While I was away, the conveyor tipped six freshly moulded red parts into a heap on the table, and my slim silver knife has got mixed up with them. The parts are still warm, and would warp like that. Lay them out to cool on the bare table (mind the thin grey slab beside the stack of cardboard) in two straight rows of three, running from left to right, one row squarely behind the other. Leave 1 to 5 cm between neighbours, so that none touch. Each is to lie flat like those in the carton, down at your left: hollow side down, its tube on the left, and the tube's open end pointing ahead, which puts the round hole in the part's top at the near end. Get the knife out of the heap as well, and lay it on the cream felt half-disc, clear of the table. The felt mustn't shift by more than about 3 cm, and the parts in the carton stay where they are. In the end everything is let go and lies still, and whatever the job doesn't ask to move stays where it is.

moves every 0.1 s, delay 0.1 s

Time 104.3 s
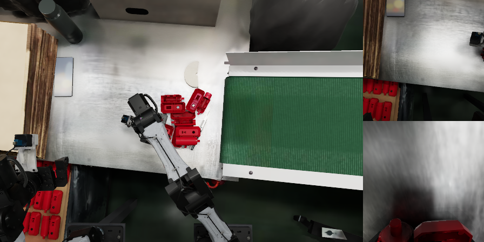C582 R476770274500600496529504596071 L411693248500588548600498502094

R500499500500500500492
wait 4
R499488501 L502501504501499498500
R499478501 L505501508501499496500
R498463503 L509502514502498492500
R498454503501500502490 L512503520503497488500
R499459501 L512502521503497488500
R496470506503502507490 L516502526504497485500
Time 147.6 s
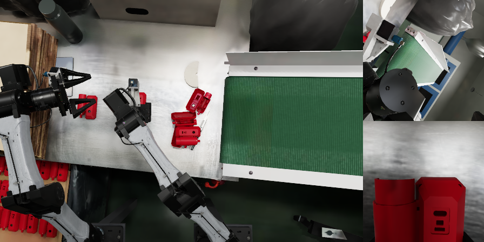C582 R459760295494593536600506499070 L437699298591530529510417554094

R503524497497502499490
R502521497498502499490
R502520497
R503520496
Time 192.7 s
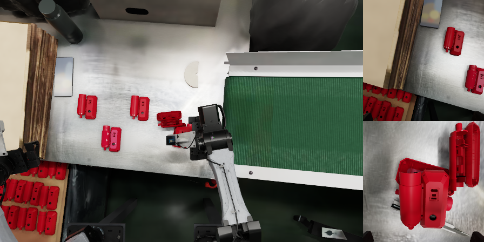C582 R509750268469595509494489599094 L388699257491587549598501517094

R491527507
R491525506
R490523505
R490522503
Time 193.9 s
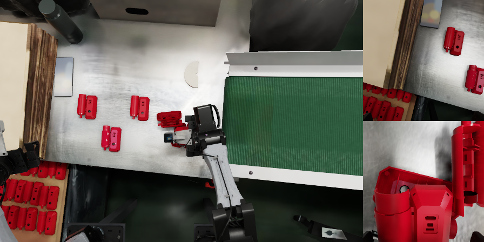C582 R506760271468594512495486599094 L388699257491587549598501517094

R495512497496501500500
R495512497496501500500
R495511497496501500500
R496509497497500499500
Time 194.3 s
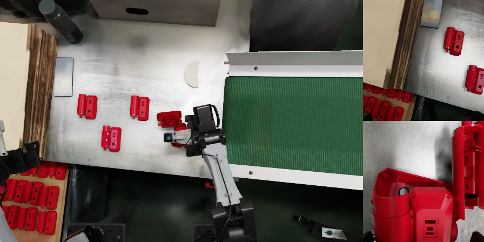C582 R505762270468594510496488599094 L388699257491587549598501517094

R497505498
hold
hold
hold
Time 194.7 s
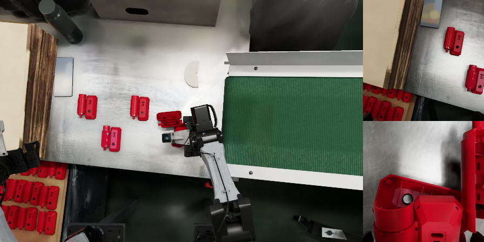C582 R504764270468594509496489599094 L388699257491587549598501517094

hold
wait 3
R501500501500500500468
R501500501500500500468
R501500501500500500482
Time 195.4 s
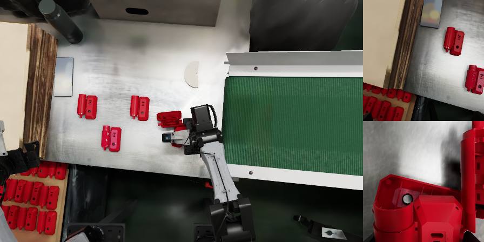C582 R504764270468594509496490599075 L388699257491587549598501517094

R501499501500500500492
R501499501500500500492
R501499501500500500492
hold
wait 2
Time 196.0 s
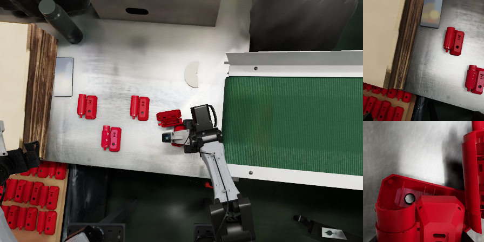C582 R504764270468594508496490599070 L388699257491587549598501517094

hold
R501490500
R502480500
R503464500500501500490
R503452498500502500490
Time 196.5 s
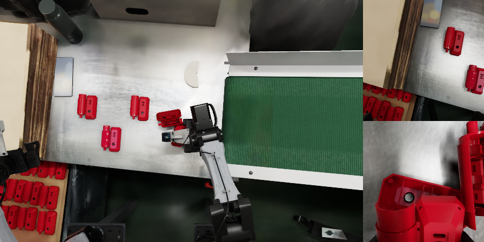C582 R504760271468594507496491599070 L388699257491587549598501517094

R498455496498508499490
R493462495496515498490
R488478495493521497490
R483490495491524496490
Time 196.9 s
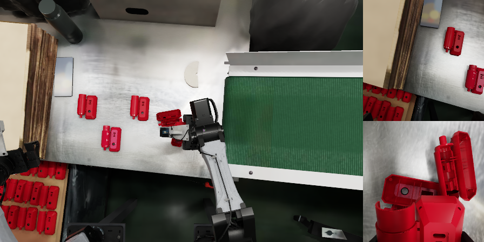C582 R503750272470595508506493600070 L388699257491587549598501517094

R480496497491526496490
R480500500491528496490
R481504501492530496490
R481504501492531496490
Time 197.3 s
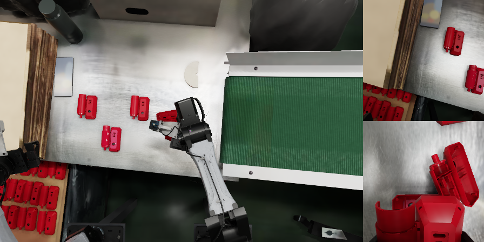C582 R495749271474596507528501596070 L388699257491587549598501517094

R481503502494531496490
R480502503495531496490
R479502502496531496490
R479502502496531496490
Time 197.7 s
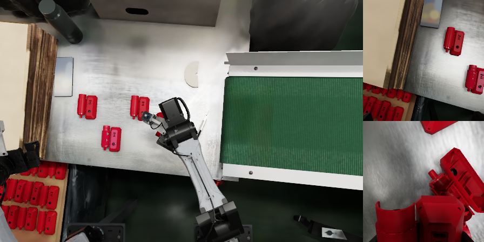C582 R488750271480598507552505585070 L388699257491587549598501517094

R479502501497531497490
R479502501498531497490
R479502500498531497490
R477502501499531497490
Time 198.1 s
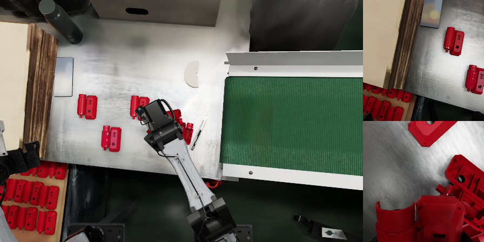C582 R480751271484598508573506568070 L388699257491587549598501517094

R477502501500531498490
R477502499500532498490
R478502499501532498490
R477502499502532498490
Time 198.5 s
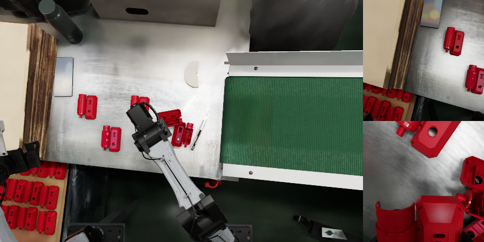C582 R472752269488599509589507546070 L388699257491587549598501517094

R478502499502531498490
R481502498503528499490
R486501500503524499490
R490500500503521499490
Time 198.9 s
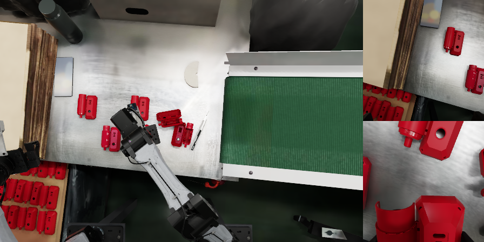C582 R465753267491599511597506525070 L388699257491587549598501517094

R490499503504518499490
R491500502504515499490
R492500501504513499490
R494500502504511499490
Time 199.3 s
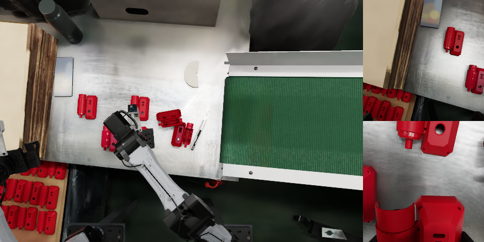C582 R462754266492599513599507510070 L388699257491587549598501517094

R493499503504511499490
R493499503504511499490
R495499503504508499490
R498499502503506499490
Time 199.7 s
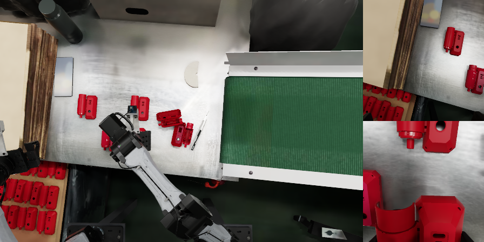C582 R459754266493599514600507501070 L388699257491587549598501517094

R500499503503504498490
R500499504503503498490
R500499504504502498490
R500499504504501498490
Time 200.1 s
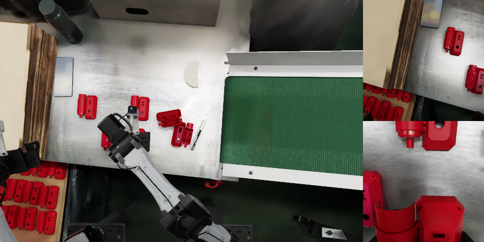C582 R459754266494599514600507497070 L388699257491587549598501517094

R500499503503501499490
R500499503
R500499503
R499500502
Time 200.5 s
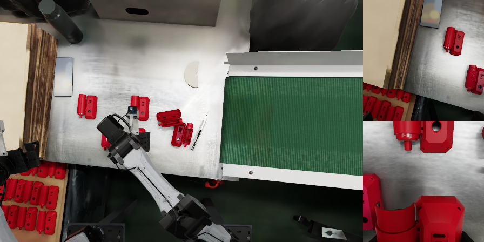C582 R459754266496599516600505497070 L388699257491587549598501517094

hold
hold
hold
hold
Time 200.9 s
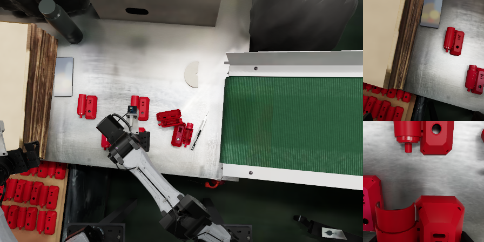C582 R459754266495598517600505497070 L388699257491587549598501517094

hold
R500508499
R500516500
R500524500
R500527501
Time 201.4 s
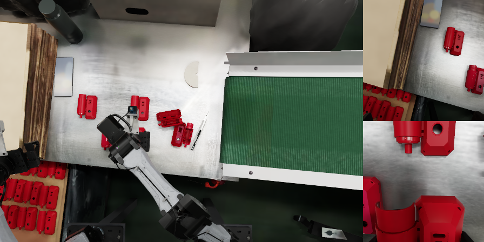C582 R459756266495598517600506497070 L388699257491587549598501517094

R499527502
R499521502
R499518502
R499515501
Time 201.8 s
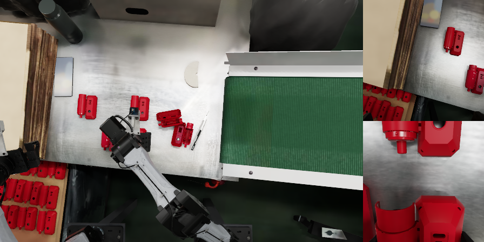C582 R459763267495598517600505497070 L388699257491587549598501517094

R500515501
R501515500
R501515499
R502515499
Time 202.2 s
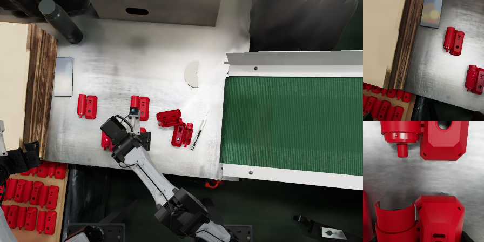C582 R458765267495598518600506497070 L388699257491587549598501517094

R502515499
R502512499
R502510499
R502508498
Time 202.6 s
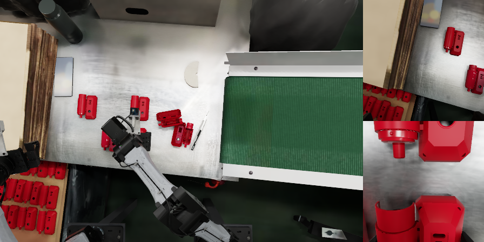C582 R458767267494598518600506497070 L388699257491587549598501517094

R503507498
R503507498
R503507498
R503506498
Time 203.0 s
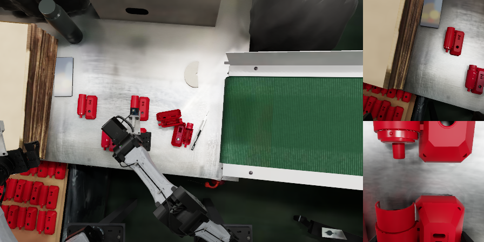C582 R458768267495598518600506497070 L388699257491587549598501517094

R502504498
R501502499
hold
hold
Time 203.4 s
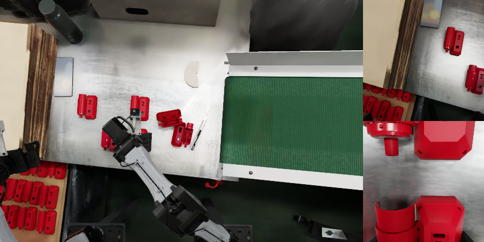C582 R459769267495598517600505496070 L388699257491587549598501517094

hold
R500499500500500500518
R500499500500500500518
R500499500500500500513
hold
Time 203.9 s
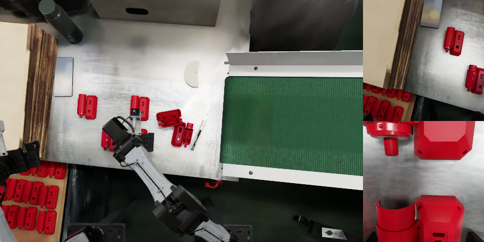C582 R459769267495598517600505496086 L388699257491587549598501517094

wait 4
R499490500
R499480499
R504464499
R508451499502501500500
R525445502507505500460
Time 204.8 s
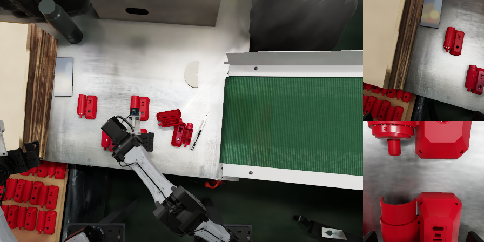C582 R459766266497599516600504496086 L388699257491587549598501517094

R540441506511508499460
R550448510514510498475
R554460512514511496495
R552473510513511495500
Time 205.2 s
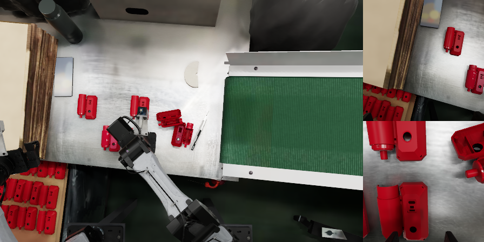C582 R471752268499597525599504490043 L388699257491587549598501517094

R548477508513511496500
R546475508514511497500
R546471508516511498500
R546471507516512498500
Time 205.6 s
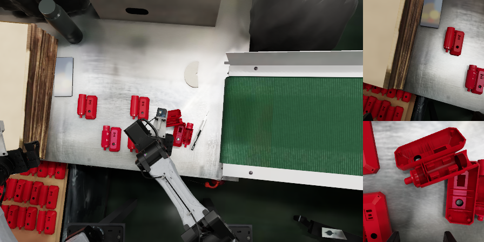C582 R486749268507595532598499481043 L388699257491587549598501517094

R547473505516512497500
R546475504516512497500
R534480504513509497500
R530481503512508498500
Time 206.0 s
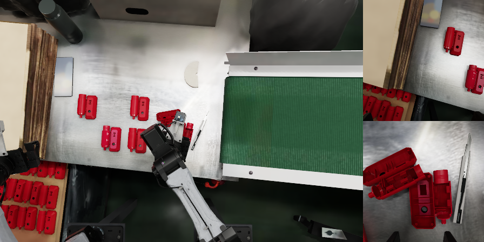C582 R500745267514590540596498471043 L388699257491587549598501517094

R526483503511508498500
R528484500511508498500
R526483500510508498500
R522484501510506499500
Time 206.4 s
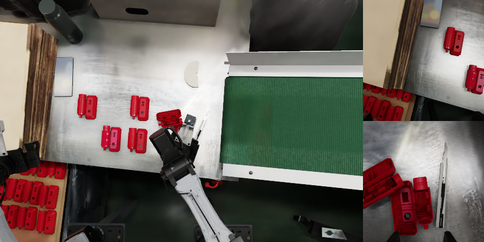C582 R506744266518588544594498466043 L388699257491587549598501517094

R517485502509506499500
R515487502508505499500
R514487501508505499500
R515487500507505499500
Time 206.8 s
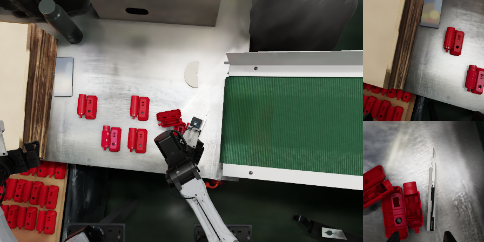C582 R510743266520586547593498463043 L388699257491587549598501517094

R515487500507505499500
R515486501508505499500
R512488501507504500500
R509489501506503500500
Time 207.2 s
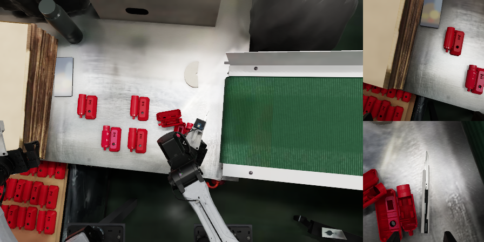C582 R512742265522585548592498461043 L388699257491587549598501517094

R507488503506503500500
R506489502505503500500
R506489502505503500500
R506489502505503500500
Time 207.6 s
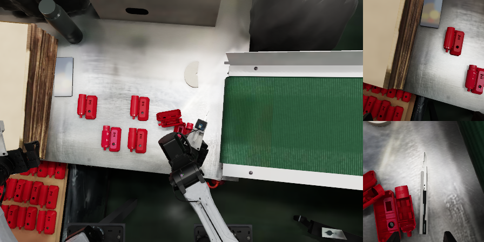C582 R513742266523584549592498461043 L388699257491587549598501517094

R505491502505502500500
R503494501503502500500
R502498501
hold
